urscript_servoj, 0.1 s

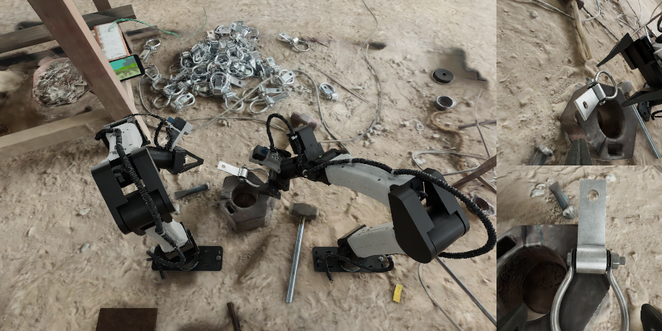R joints 32 77 38 -12 -37 -35, 217 23 97, 11 77 -63, 99 -16 -2, 94. L joints 28 87 58 -81 57 71, 237 198 152, 24 -83 -51, -61 -53 58, 0. Camera -179 47 816, 52 1 -86, 1 -100 -1
servoj([0.5555, 1.3425, 0.6586, -0.2149, -0.6377, -0.6156]) # right
rq_move(0) # right
servoj([0.4960, 1.5221, 1.0161, -1.4212, 0.9972, 1.2394]) # left
rq_move(255) # left

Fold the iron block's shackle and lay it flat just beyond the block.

servoj([0.5564, 1.3629, 0.6387, -0.1730, -0.6059, -0.5911]) # right
rq_move(5) # right
servoj([0.4960, 1.5221, 1.0161, -1.4212, 0.9972, 1.2379]) # left
